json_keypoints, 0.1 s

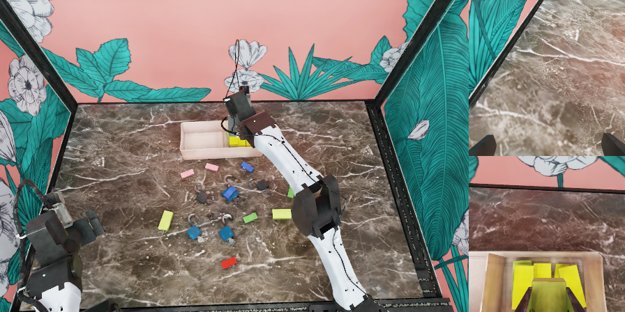R 573 -50 109, 64 -1 -76, 0 -100 1, 28. L 247 411 139, 68 31 -67, 41 -91 0, 91. Camera -10 3 920, 49 -2 -87, -3 -100 0
{"right": {"points": [495.8, -48.9, 200.7, 573.1, -25.9, 108.6, 573.2, -73.6, 109.2]}, "left": {"points": [165.2, 374.7, 218.7, 269.1, 360.8, 138.3, 224.1, 461.8, 138.7]}}

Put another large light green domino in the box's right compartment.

{"right": {"points": [505.0, -53.6, 179.9, 580.3, -34.5, 86.6, 581.0, -70.2, 86.7]}, "left": {"points": [165.3, 374.7, 218.8, 269.1, 360.7, 138.2, 224.1, 461.8, 138.7]}}
